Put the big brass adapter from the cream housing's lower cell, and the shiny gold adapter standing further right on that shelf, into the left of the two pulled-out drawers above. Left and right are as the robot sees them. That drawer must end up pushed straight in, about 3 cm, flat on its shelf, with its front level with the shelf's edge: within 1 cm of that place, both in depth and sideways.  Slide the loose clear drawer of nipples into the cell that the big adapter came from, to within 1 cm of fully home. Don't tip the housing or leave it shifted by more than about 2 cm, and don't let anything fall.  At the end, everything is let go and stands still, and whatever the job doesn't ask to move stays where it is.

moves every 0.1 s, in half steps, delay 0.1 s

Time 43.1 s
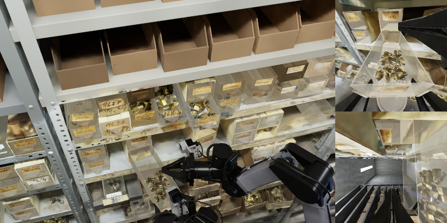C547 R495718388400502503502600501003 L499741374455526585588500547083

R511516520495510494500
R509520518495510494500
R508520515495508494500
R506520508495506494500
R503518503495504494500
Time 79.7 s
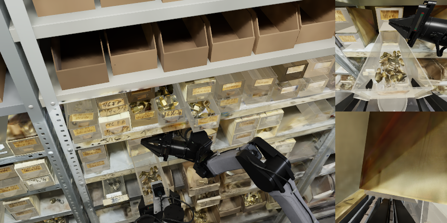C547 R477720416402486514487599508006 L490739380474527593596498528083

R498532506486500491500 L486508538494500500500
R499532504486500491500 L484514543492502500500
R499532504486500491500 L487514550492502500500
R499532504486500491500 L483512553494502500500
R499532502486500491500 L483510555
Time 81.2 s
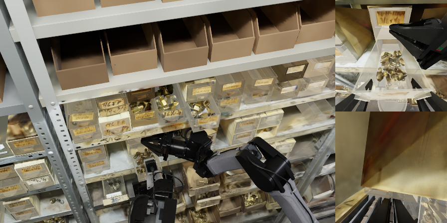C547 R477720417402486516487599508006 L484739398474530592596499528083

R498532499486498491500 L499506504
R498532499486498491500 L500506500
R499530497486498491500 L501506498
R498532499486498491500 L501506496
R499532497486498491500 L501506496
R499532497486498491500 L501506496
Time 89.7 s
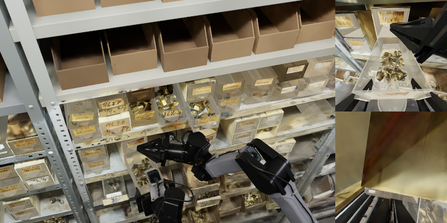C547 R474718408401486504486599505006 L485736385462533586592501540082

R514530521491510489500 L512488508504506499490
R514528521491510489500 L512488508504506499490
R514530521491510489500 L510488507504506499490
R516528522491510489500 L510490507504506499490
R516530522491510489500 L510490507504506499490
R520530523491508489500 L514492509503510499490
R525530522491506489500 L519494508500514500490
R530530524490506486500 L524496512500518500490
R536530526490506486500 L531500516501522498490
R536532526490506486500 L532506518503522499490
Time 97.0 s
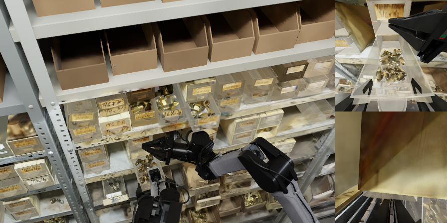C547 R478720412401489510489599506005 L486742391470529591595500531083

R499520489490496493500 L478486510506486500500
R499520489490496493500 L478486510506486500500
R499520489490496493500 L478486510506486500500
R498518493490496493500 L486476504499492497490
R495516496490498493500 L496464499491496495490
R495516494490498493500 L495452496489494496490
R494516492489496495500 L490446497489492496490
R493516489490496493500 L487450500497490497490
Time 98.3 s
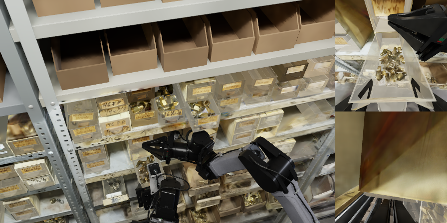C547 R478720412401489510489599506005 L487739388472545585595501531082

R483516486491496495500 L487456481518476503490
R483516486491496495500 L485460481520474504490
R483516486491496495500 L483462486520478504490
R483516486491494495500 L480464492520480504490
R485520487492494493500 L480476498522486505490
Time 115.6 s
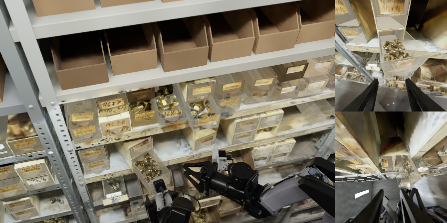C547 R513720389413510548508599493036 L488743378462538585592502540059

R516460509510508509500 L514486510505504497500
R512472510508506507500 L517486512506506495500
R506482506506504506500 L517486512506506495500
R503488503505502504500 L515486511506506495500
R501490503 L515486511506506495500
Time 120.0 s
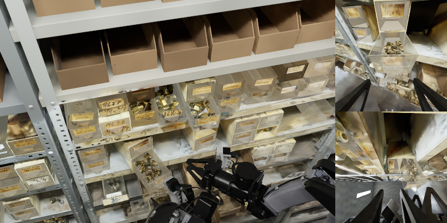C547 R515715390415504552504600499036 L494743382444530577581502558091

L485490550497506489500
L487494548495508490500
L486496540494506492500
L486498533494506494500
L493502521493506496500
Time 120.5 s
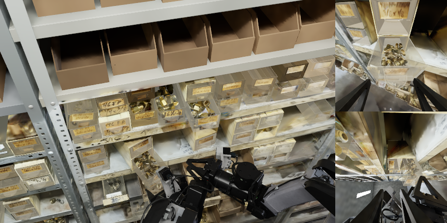C547 R515715390415504552504600499036 L491741389446534577581498558091

L496504513495506496500
L497502510496506499500
L497502510
L497500510
L498500508
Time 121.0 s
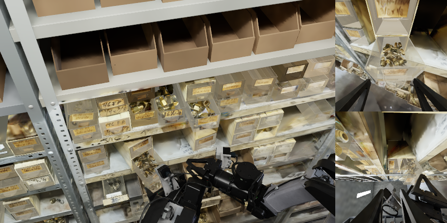C547 R515715390415504552504600499036 L491742390447536577582499557091

L498500508
L498498506
L499496504
L501494504
L501494504
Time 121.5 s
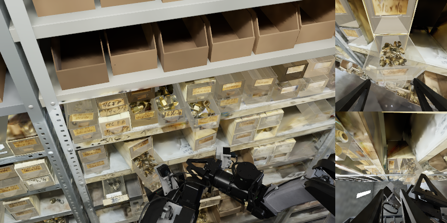C547 R515715390415504552504600499036 L491742391448537577583500555091

L501494504
L501494504
L501496503
L501496503
L501496503
L501496503
L501496503
R529500501500502500500 L504496501
R557500499500504500500 L507502498
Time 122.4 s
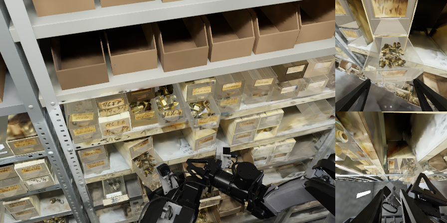C547 R515715391415504552504600499036 L491741392449536578583498555091

R573502495500504500500 L508506496497500501500
R572498485500502500500 L507506498
R541498481 L505504497
R519500479 L504506495
R507508479498494499500 L502508494
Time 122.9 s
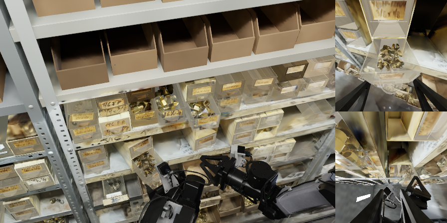C547 R526714393418503557503600499036 L492741393449536578583498555091

R507510479498494499500 L500508492
R506510481498494499500 L497508497
R506508481498494499500 L493506502497496501500
R505502485 L489506509497494501500
R503494490 L486506512498494499500
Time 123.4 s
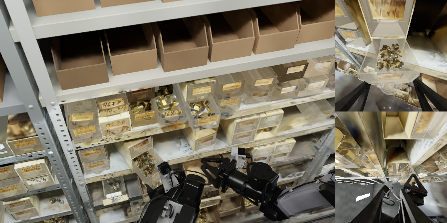C547 R527716391417505556505600497036 L492741394449536578583498556091

R502494494 L481504515498492499500
R501496498 L478504516498492499500
L481506513498494499500
L484508510498494499500
L489508503
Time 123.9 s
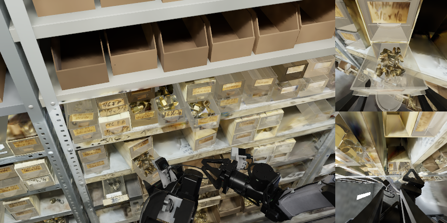C547 R527715390416505555504600498036 L489741397445535576581497559091

L491506501
L492506498
L492506498
L492506498
L492506498
L494504498
L497504497
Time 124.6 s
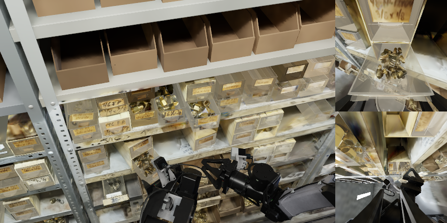C547 R527715390416505555504600498036 L488741397445535575580497560091

L499504497
L499504497
L499504497
L501504498
hold
hold
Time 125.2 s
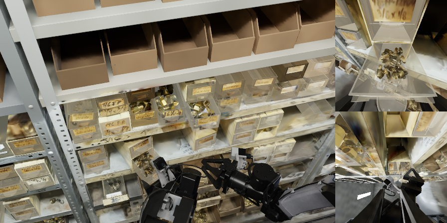C547 R527715390416504555504600498036 L488741397444536575580497560091

hold
hold
hold
L502500501499504502460
L500498500499506504460
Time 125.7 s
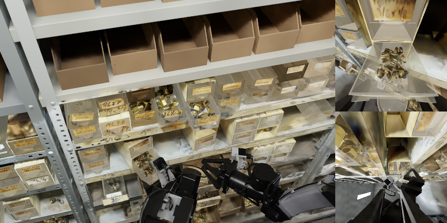C547 R527715390416504555504600498036 L488742397444536575580498560082

L500498500499504504460
L500498500499504504460
L501498503497510501460
L501500504497514501490
L501500504497520501490
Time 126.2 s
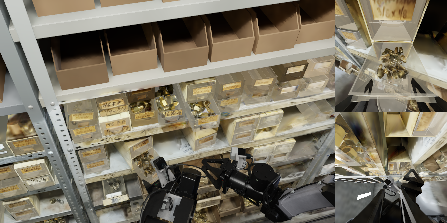C547 R527715390416504555504600498036 L487741398445536575580498560082

L501502503498526499490
L501502503498532499490
L499500502498534499490
L499500502498536499490
L501500503498536499490
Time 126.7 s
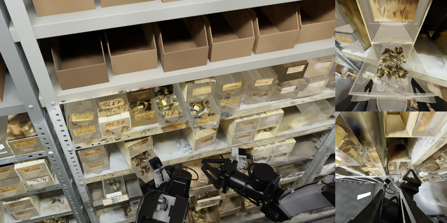C547 R527715390416504555504600498036 L484741398453536581586498551082

L501500503498534499490
L502498501497532501490
L505498497499528502490
L506498495499526502490
L510498495499522502490
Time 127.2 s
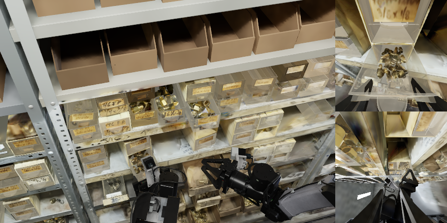C547 R527715390416504555504600498036 L481741399462536585591498541082

L514498494497518501490
L517498493497514501490
L517498493497512501490
L517498493497512501490
L517498493497512501490
L516498495497512501490
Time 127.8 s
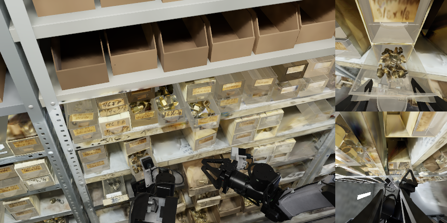C547 R527715390416504555504600498036 L480741399464536586592498539082

L514498496499510502490
L513498500500508500490
L510500501500508500490
L510500503500506500490
L510500503
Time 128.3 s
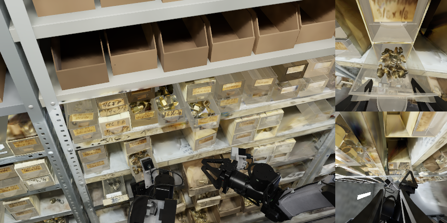C547 R527715390416504555504600498036 L481741398466536587593499537082

L509500505
L509500505
L510500503
L508500502
L508500502
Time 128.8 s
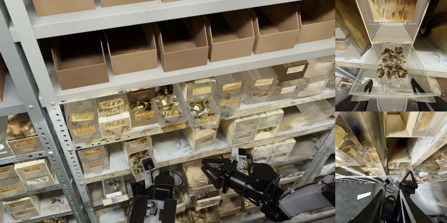C547 R527715390416504555504600498036 L481741398467536587593499536082

L506500502
hold
hold
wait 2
L502500501500500500514
L501500503500500500510
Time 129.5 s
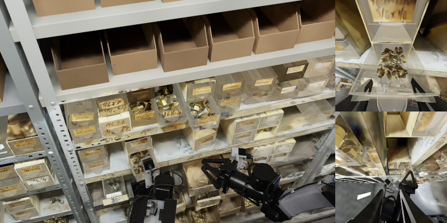C547 R527715390416504555504600498036 L481741398467536587594499535083

L501500503500500500509
L485498500503492499500
L480498498503488499500
L480498498503488499500
L480498498503490499500
L482498498503490499500
L485498489503492499500
L490498478501494498500
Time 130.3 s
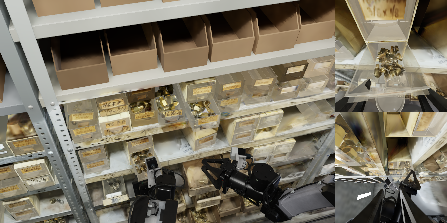C547 R527715390416504555504600498036 L484742398472537589595499531091

L496498465
L500494458502498501500
L503484455504500501500
L507480456506502502500
L507478463506502500500
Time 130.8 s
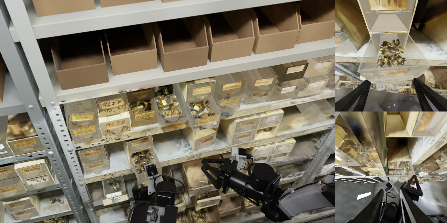C547 R527715390416504555504600498036 L485743391473539588596499529091

L506480466506502500500
L503484478
L500488487
L500490494504498501467
L499490496504498501467
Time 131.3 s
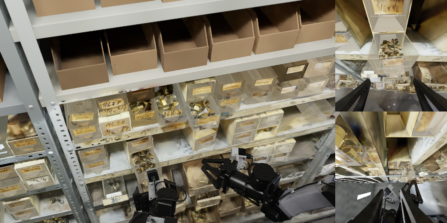C547 R527715390416504555504600498036 L486742388475538589596499528076

L497490495504498501482
L495490494
L497490495
L497490497
L498492499
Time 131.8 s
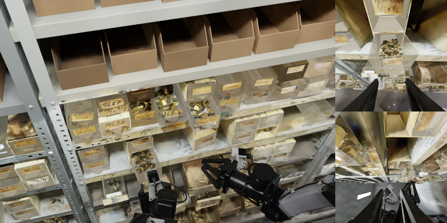C547 R527715390416504555504600498036 L486741387475537589596499528058

L497496501
hold
hold
hold
hold
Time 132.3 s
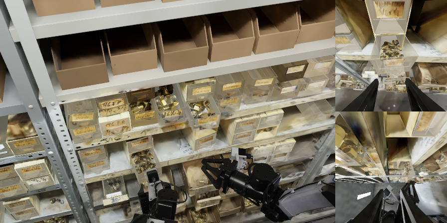C547 R527715390416504555504600498036 L486741387474536589596499529058

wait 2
L503504503
L506508508497500501500
L503506516
L501506525
L494498540500496500500
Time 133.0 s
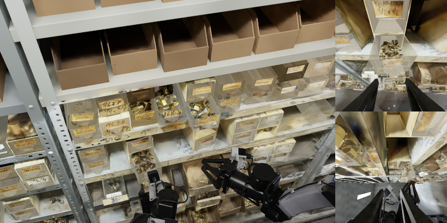C547 R527715390416504555504600498036 L486741387474537589596499528058

L488492553503494499500
L480486563504492499500
L471486566504488499500
L465482571507488498500
L464482575507488498500
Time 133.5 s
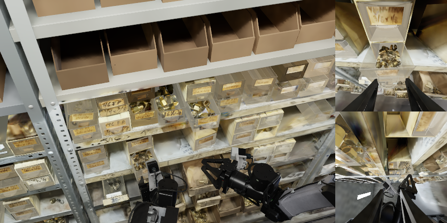C547 R527715390416504555504600498036 L485738398471533590595498532058

L465484573507488498500
L465486571507490498500
L471490560504492499500
L471494552504492499500
L475500540503494499500
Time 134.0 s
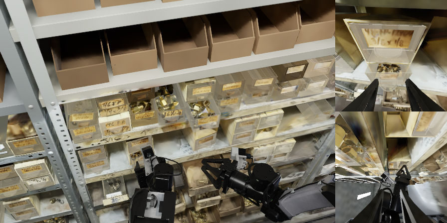C547 R527715390416504555504600498036 L481735409466529590593495537058

L476502537
L479502527
L483502522
L486506517
L487506515
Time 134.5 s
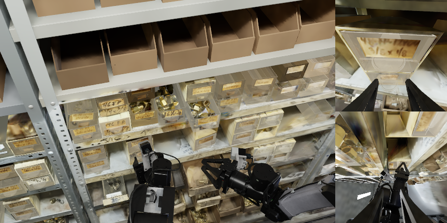C547 R527715390416504555504600498036 L479734412465528590592494538058

L487506515
L487506515
L490506512
L496508505
L497506503
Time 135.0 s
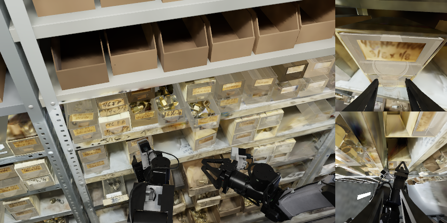C547 R527715390416504555504600498036 L478734414464527589592494538058

L497506501
L498506499
L498506499
L499506497
L499504497
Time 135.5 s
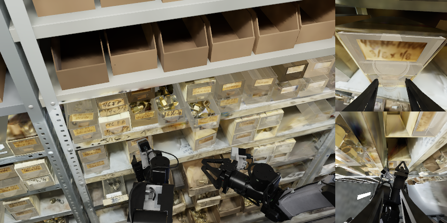C547 R527715390416504555504600498036 L478735414465528589592494538058

hold
hold
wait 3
L509500486
L513500471497502501500
L525500441496506501500
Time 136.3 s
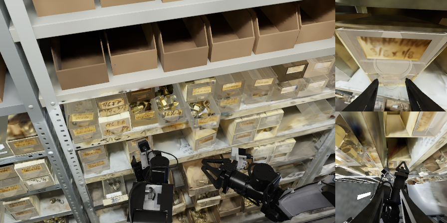C547 R527715390416504555504600498036 L477735414464529589592495539058

L532498411496508501500
L543486402500512500506
L545478407504514501506
L537482419504512499500
L532484430504510499500
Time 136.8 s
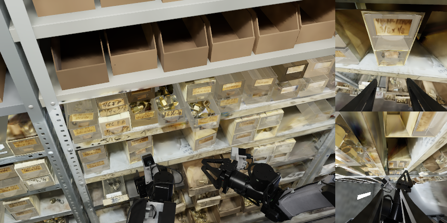C547 R527715390416504555504600498036 L483736397470533590594497533063

L522486457504508499500
L515490473504504499500
L507496483
L509498484
L509498484
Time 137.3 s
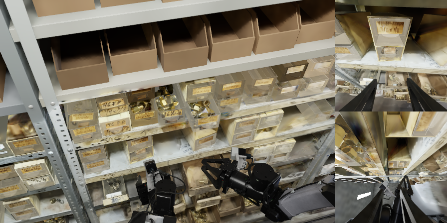C547 R527715390416504555504600498036 L485735393472531591595496531063

L509498484
L505492489
L502486494
L500488500
L502494501
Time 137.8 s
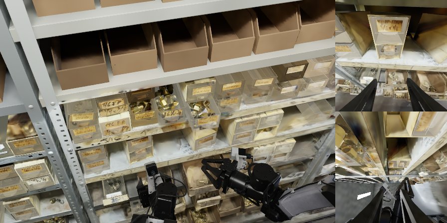C547 R527715390416504555504600498036 L486735391473531591595496530063

hold
hold
hold
hold
hold
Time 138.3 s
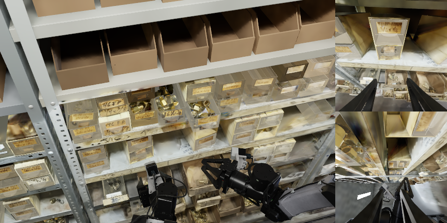C547 R527715390416504555504600498036 L486734391473530591595495530063

hold
hold
hold
hold
hold
